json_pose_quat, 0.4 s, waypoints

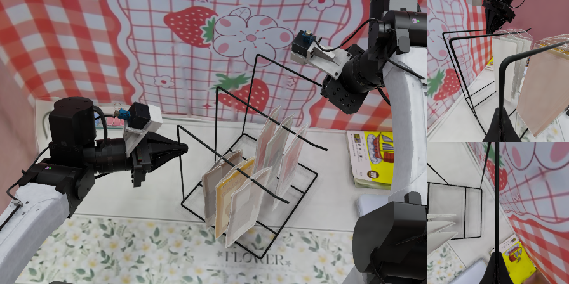R 384 -209 285, 41 24 -88, 83 -50 25, 3. L 266 52 247, 29 -94 -19, -95 -30 0, 3. Camera -87 -29 803, 56 4 -83, 7 -100 0
{"right": {"position": [0.384, -0.209, 0.285], "rotation": [0.004, 0.830, 0.500, 0.247], "gripper": 0.003}, "left": {"position": [0.266, 0.052, 0.247], "rotation": [0.377, 0.622, -0.456, 0.513], "gripper": 0.003}}

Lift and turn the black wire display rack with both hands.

{"right": {"position": [0.346, -0.212, 0.294], "rotation": [-0.009, 0.909, 0.351, 0.224], "gripper": 0.000}, "left": {"position": [0.327, 0.070, 0.250], "rotation": [0.357, 0.613, -0.458, 0.537], "gripper": 0.000}}
